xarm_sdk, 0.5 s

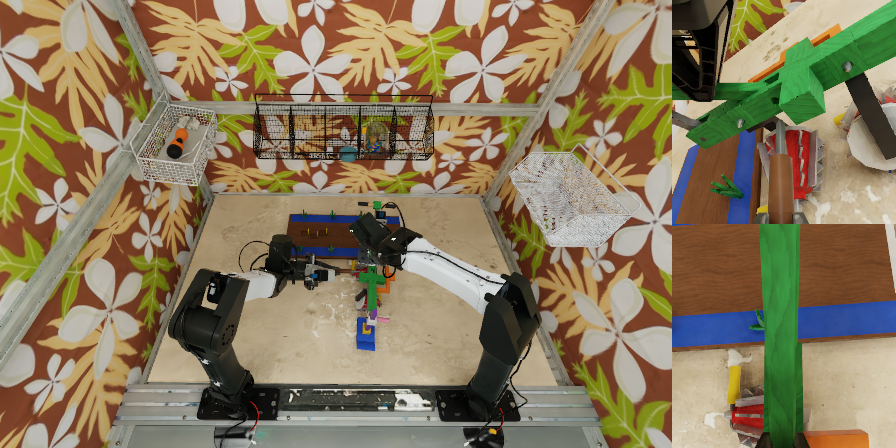R 371 -53 152, 57 -2 -82, -8 -100 -3, 9. L 327 59 115, 16 -95 -27, -81 4 -59, 12. Camera -109 64 874, 63 0 -78, 0 -100 1
right.set_servo_cartesian([370.9, -53.0, 152.3, -177.9, -34.7, -5.7])
right.set_gripper_position(86)
left.set_servo_cartesian([326.5, 59.5, 115.1, -115.1, -49.5, -151.1])
left.set_gripper_position(114)

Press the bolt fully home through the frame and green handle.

right.set_servo_cartesian([371.0, -47.5, 165.2, -178.9, -35.3, -4.7])
right.set_gripper_position(0)
left.set_servo_cartesian([326.6, 59.4, 115.0, -115.1, -49.5, -151.1])
left.set_gripper_position(0)
